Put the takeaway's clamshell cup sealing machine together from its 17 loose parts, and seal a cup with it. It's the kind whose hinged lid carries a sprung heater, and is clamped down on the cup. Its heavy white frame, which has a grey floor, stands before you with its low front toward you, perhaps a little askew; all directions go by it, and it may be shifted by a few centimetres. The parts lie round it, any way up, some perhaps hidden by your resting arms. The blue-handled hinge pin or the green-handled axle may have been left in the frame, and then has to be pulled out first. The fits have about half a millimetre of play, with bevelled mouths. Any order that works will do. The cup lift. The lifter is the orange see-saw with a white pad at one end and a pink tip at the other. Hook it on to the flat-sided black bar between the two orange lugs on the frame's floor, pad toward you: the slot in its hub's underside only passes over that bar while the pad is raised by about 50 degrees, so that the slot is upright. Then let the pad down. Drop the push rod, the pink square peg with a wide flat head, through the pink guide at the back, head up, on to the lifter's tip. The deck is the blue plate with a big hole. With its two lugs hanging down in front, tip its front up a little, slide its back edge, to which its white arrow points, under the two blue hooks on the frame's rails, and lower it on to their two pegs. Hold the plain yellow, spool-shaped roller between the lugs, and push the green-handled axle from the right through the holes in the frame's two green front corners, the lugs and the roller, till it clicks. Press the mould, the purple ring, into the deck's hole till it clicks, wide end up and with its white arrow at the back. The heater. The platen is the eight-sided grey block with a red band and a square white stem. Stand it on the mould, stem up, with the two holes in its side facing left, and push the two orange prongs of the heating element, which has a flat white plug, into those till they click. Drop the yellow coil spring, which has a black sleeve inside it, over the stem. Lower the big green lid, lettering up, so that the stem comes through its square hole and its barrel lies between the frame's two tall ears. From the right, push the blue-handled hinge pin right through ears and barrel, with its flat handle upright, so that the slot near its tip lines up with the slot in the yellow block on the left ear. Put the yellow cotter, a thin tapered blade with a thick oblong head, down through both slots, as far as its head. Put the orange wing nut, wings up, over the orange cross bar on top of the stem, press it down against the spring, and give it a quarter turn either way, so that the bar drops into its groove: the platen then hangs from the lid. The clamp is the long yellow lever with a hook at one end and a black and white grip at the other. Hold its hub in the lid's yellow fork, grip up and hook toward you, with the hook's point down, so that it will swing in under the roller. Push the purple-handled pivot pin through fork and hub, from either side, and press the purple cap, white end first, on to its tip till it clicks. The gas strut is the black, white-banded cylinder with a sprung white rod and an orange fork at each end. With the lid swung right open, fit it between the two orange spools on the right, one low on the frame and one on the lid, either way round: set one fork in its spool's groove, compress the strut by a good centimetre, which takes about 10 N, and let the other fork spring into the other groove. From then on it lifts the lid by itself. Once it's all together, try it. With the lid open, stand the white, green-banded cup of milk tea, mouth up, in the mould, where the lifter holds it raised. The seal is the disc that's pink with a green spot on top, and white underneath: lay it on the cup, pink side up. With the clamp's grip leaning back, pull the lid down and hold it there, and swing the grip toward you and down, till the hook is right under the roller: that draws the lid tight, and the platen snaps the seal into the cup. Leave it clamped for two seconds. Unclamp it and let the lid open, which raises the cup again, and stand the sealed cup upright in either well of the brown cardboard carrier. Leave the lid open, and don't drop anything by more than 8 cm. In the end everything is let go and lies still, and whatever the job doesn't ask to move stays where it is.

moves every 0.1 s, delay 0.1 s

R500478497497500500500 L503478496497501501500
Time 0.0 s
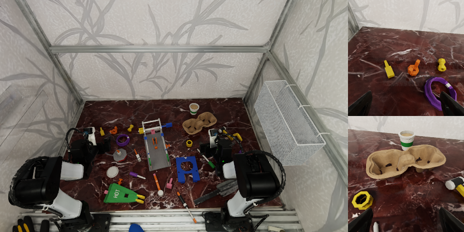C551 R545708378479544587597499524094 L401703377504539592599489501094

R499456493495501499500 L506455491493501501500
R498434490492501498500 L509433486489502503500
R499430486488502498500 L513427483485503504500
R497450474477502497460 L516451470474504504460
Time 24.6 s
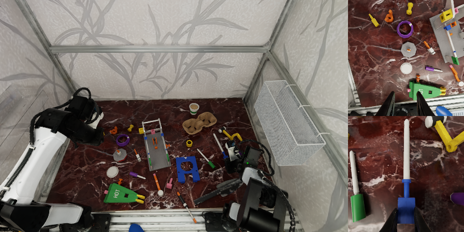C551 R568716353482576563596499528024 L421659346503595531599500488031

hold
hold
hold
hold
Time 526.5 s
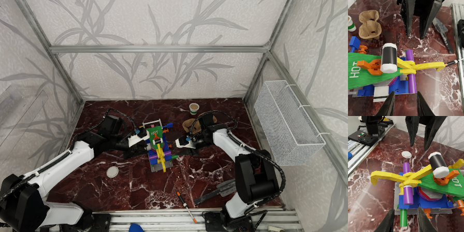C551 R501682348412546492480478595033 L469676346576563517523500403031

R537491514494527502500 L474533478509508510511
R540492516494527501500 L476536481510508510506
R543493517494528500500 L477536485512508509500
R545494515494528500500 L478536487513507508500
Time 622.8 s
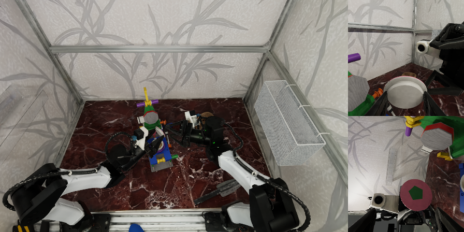C551 R493654355404509525513598512084 L483659357569489571572499430049

L498485497505500496500
L499490498503500497500
L499494499
L499497500
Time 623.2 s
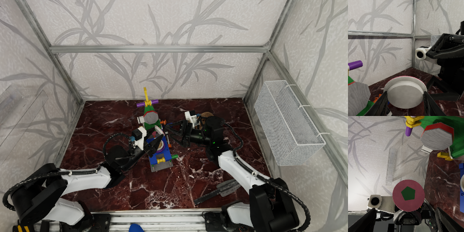C551 R493654355404509525513598512084 L483656357569483571572500430049

L499499500
hold
hold
hold
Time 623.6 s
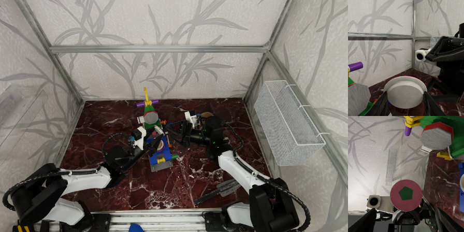C551 R493654355404510525513598512084 L483655356569482571572500430049

hold
R492501502501500501500
R485501504502501501500
R481501506503501502500
R487500507503502502500
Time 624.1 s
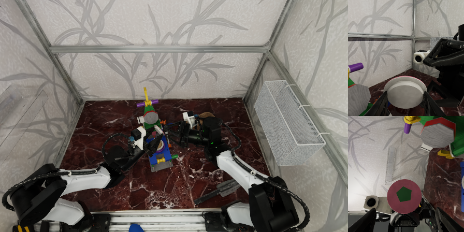C551 R490655354403510524513598511084 L483654356569482571572500430049

R490497509504502502500 L501502500
R492495508504502502500 L501502500
R490496507504502502500 L501502500
R491498506503502502500
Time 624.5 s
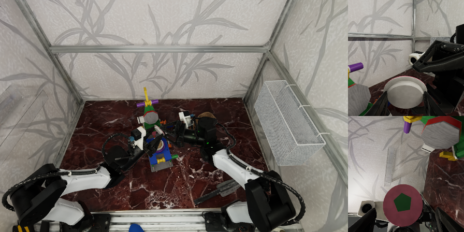C551 R486656355404510524513598512084 L483655356569482571572500430049

R492498506502501502500
R492497507502501502500
R492496507502501502500
R494496505503501502500
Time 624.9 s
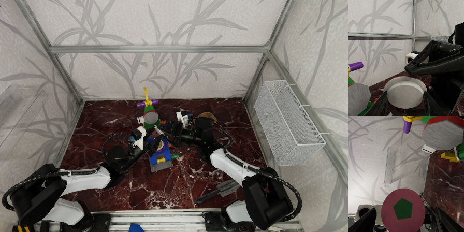C551 R484656356404509525513598512084 L483655356569483571572500430049

R497497504502501502500
R500498504502501502500
R500498504
R500498503
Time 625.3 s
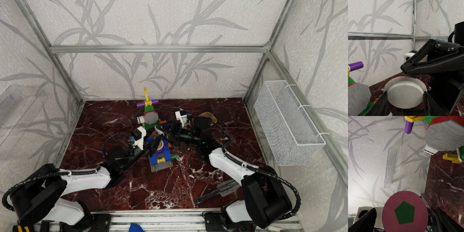C551 R482656357404509525512598513084 L483655356568483571572500430049

R500499503
R500499503
R500500502
hold
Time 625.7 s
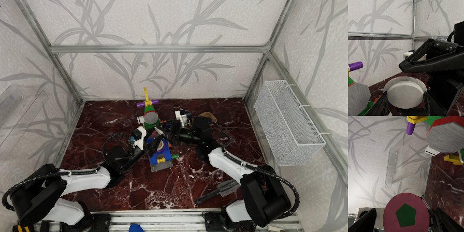C551 R482655357404507525511598514084 L483655356569483571572500430049

hold
hold
R501502500
R501502500
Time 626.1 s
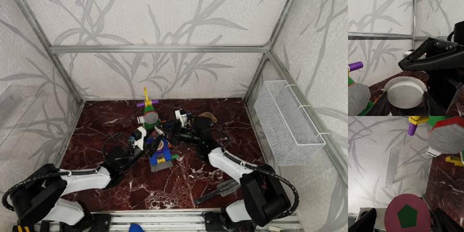C551 R482655358404506526510598515084 L483655356569483571572500430049

R501502500
R500502499
R500502499
R500502499
R501502500
R500502500
R500502500
R500502499
R500502500
R500502499
R500502499
R500502500
R501502500499500499495
R500502500499500499495
R500501499500500499494
R500500499501500500494
R501499500501500500494
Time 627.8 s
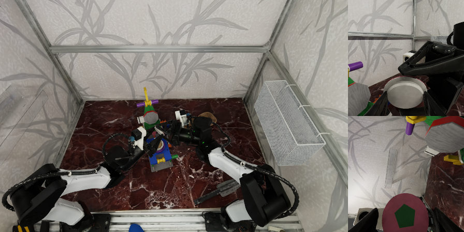C551 R482656357404507525511598514079 L483655356569483571572500430049

R500499500501500500494
R500498500501500500494
R500499499501500500494
R500499500501500500494
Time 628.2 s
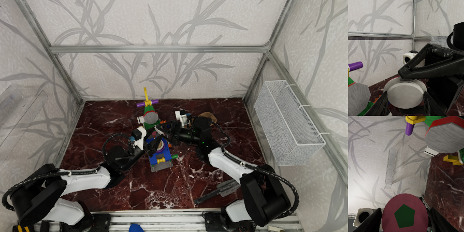C551 R482656358404507526511598514068 L483655356569483571572500430049

R500499500501500500494
R500499500501500500494
R500499500500500500494
R500499500500500500494 L500498500
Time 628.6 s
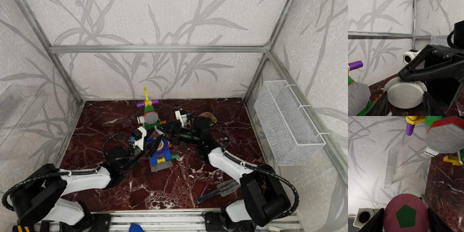C551 R482656358404508526511598514061 L483656356569484571572500430049

R500499500500500500495 L499498500
R500499500500500501495 L499498500
R500499500500500501507 L500498500
L499498500
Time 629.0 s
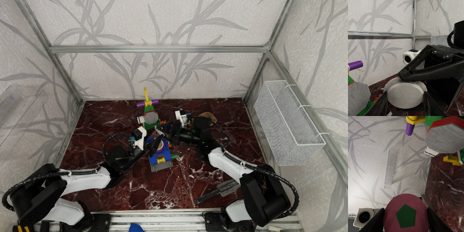C551 R482656358404508526511598514060 L483656356569484571572500430049

L499498500
L500498500
L499498500
L499498500
L499498500
L500498500
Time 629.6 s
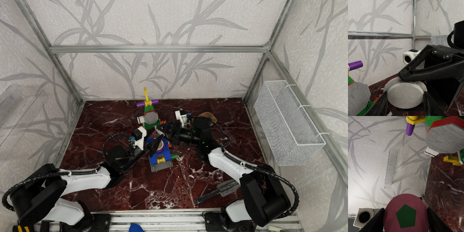C551 R482656358404507526511598514060 L483656356569484571572500430049

L500498500
hold
hold
L500499500500500499514
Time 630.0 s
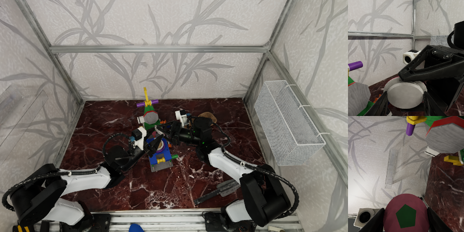C551 R482656358404507526511598514060 L483655356569483571572500430049

L500499500500500499512
L500501500500500500507
L500505501
L494508495
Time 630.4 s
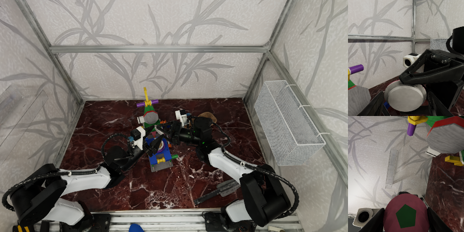C551 R482655358404506526510598514060 L483653356568480570572500430061

L488510488
L482512482497500503500
L479511480497500503500
R500503500505500494500 L471513486492499508500
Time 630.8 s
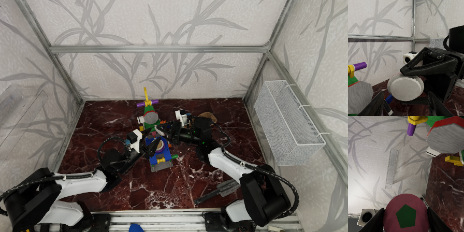C551 R482655358404506526510598514060 L479653352568480570572500430061

R499504501510500489500 L464521493486499513500
R500504501510500488500 L468525498485499515500
R499501502513501488500 L469536501482500517500
R498500502514500488500 L472550503478501521500
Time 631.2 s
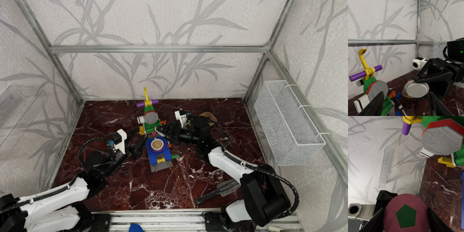C551 R482658358404513526518596520060 L466647349565482573575500433061

R497500501515500487500 L468551504476501521500
R497500502516500487500 L465546502477502519500
R497502502516500486500 L466540500478503518500
R497504502515500486500 L466536499479504518500
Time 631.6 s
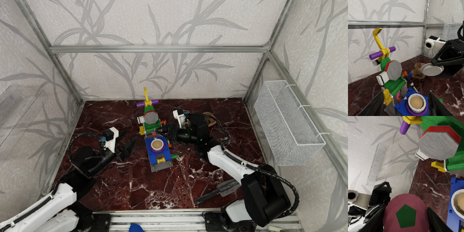C551 R482661359406520528528591530060 L455655351563500578578500437061

R496505503515500486500 L467534497480505517500
R496507503515500486500 L466534496480506516500
R496508504515500486500 L467534494480506515500
R496511505515500485500 L468534493480506514500
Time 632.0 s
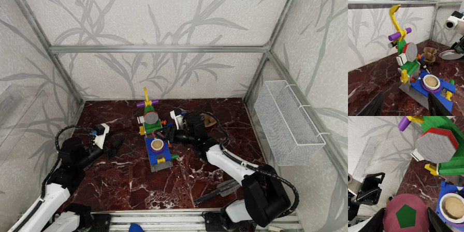C551 R481664359409528532540581544060 L438661354557523579581501441061

R496512507515500485500 L469534493480507514500
R496512507514500485500 L470533492480506513500
R495515507516500484500 L470533491484507509500
R494516508518500482500 L471533489487507506500
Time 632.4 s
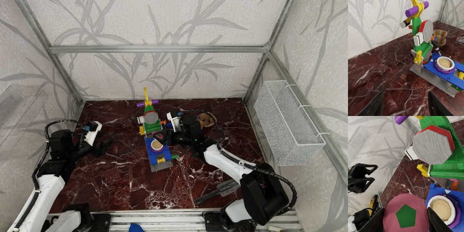C551 R480669360414536536550568554060 L425667356551542575582503442061

R495511507514500486500 L483527488491508502500
R496512508515501485500 L498517489494508500500
R497513509517501484500 L508506490497508499500
R495516509519501482500 L508504491497507498500
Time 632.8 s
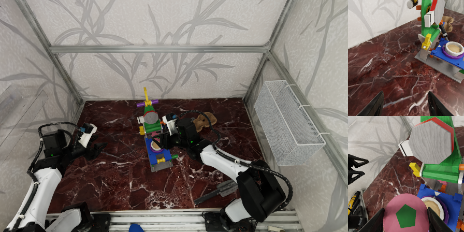C551 R478675361419542541559551563060 L417673355550549571581503441061

R495519509520501480500 L507504492496505498500
R497519509521501480500 L506504492496505497500
R498518509522501480500 L505503494496503497500
R499518508521501482500 L503503496497502498500
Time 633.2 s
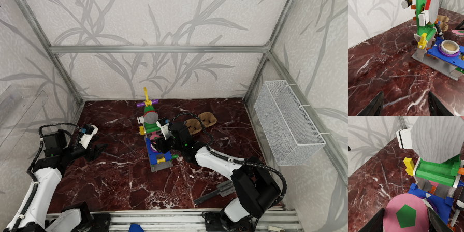C551 R477681362427549548565528570060 L419674354553549569578502438061

R500517507518501484500 L501502498
R501514507515502487500
R501507507512502491500
R500504505508501495500
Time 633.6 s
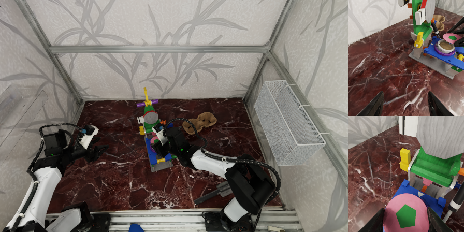C551 R477687363435552555568508573060 L419674353555550567577500437061

R499504504505501498500
R498507502503500499500
R498509501
R498509500
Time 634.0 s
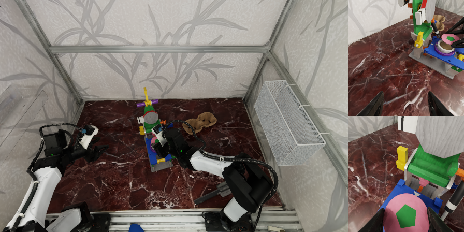C551 R477689364437551559568500573060 L419674353555550567577500437061

R498505501
R497501501
R497498501
R497498501
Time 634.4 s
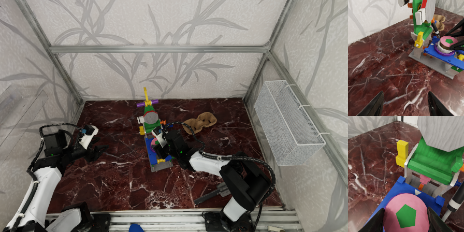C551 R477692364437552559568499573060 L419674353555550567577500437061

R498499500
R498499500
R498499500
hold
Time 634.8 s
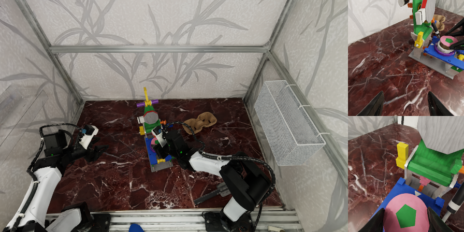C551 R477691365437551559568499573060 L419675353555550567577500437061

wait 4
R500503500
R500506500
R500506500
R501508500
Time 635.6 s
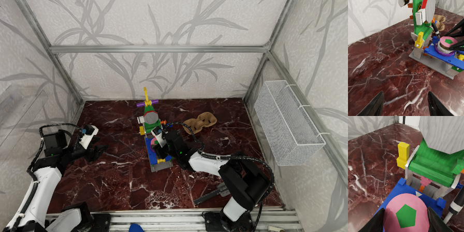C551 R476692364437551559568499573060 L419674353555550567577500437061

R500507500
R500506500
R500504500
R501504500
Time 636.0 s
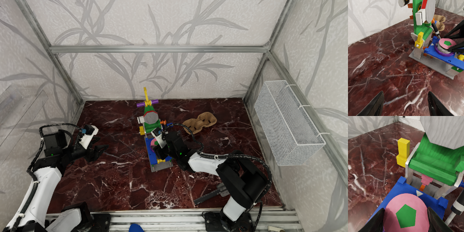C551 R476694365437550559568499573060 L419674353555550567577500437061

R502504499
R502504499
R502504499
R502504499
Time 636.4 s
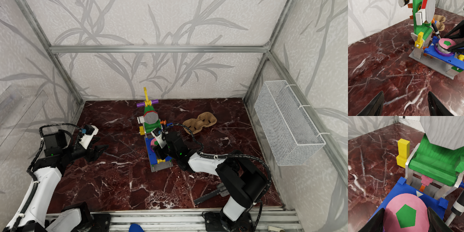C551 R476694365436549559568499573060 L419674353555550567577500437061

R502504499
R502504499
R502503499
R502503499
R502503499
R502503499
R502503499
R502503499
R502503499
R501503499
R500500500500500500500
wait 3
R501500499
R502500499
R502500499
R502499499
R501500498
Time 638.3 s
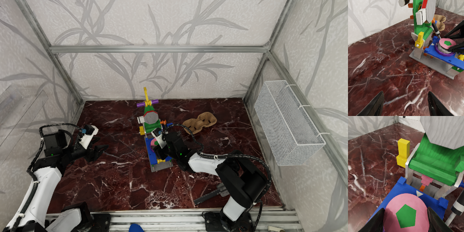C551 R476694365436549559568499573060 L419674353555550567577500437061

R501500498
R501500498
hold
R501499499 L505491507500505494495
R501498499 L510483514500510488495
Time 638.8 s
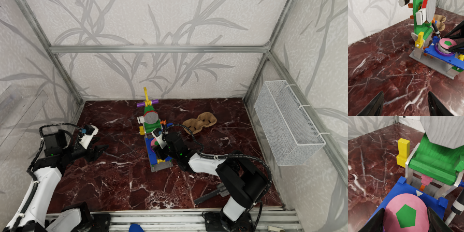C551 R476694364436549559568499573060 L419674353555550567577500437061

R501498500500500500514 L518476522500514483494
R501498500500500500512 L526472525502515482494
R500497501500500500507 L530470524502515482494
R496489504503500503500 L533470525502515483494
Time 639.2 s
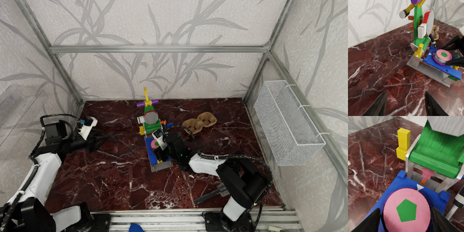C551 R478696363438552558568499573072 L420671361564545562573491432053

R495486505503500503500 L533471527502515483494
R495486505503500503500 L533473529502514483494
R495486505503500503500 L526480519501511486494
R499484501503500503500 L526481519501511486494
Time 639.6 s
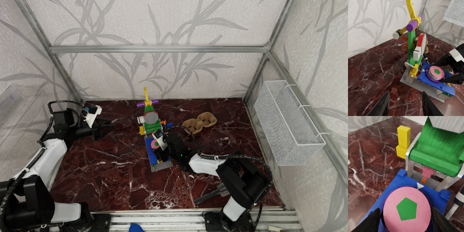C551 R478697363438553558568499573072 L429664373577533554562481424044

R503481497503500503500 L528480521502512485494
R508480493503500503500 L533479528502514484495
R512483489 L535481529502516483500
R515491485 L536480529502517482500
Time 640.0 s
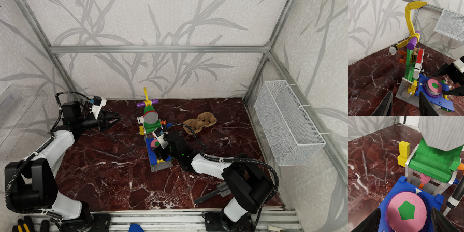C551 R478690362436548560568499573072 L436661382585523547552474419037

R514499486 L530480521503515484500
R514498486495497498500 L530482514503515484500
R516495487492495497500 L531483508503515485500
R519491489487489497495 L525485503503512489500
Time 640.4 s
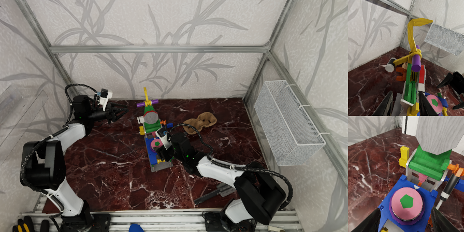C551 R483686359436548559568500574072 L444659392592508537538467414036

R518486492483484498495 L517487498503508493500
R517482496480481499494 L508487494503505497500
R516484492478478499494 L506490494503504498500
R515490488476476498494 L505495495501503499500
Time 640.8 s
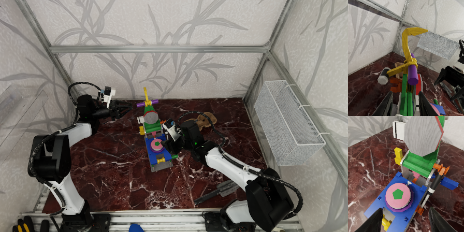C551 R490677362432555549562507578065 L448656393595501531530466411036

R513498485475476498494 L505497495
R510506481476479498494 L504499497
R508507479478481499494 L503500497
R506505479480482499495 L503501498
